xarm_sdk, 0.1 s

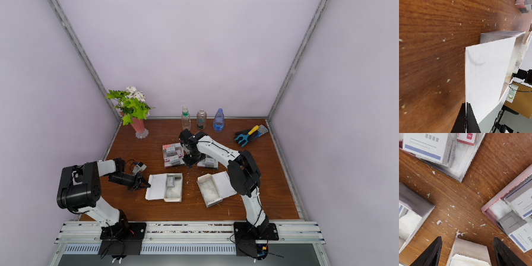R 315 -12 102, 9 12 -99, 62 -78 -4, 64. L 206 231 48, -1 -77 -64, 1 -64 77, 1. Camera -120 -47 889, 64 0 -77, 0 -100 0
right.set_servo_cartesian([315.4, -11.8, 101.8, -177.9, -8.0, 38.4])
right.set_gripper_position(605)
left.set_servo_cartesian([206.3, 230.8, 48.2, 130.1, 1.0, 0.0])
left.set_gripper_position(9)

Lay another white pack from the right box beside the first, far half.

right.set_servo_cartesian([341.3, -39.6, 114.8, -178.4, -8.0, 28.7])
right.set_gripper_position(606)
left.set_servo_cartesian([206.1, 230.9, 48.1, 130.1, 1.0, 0.0])
left.set_gripper_position(0)
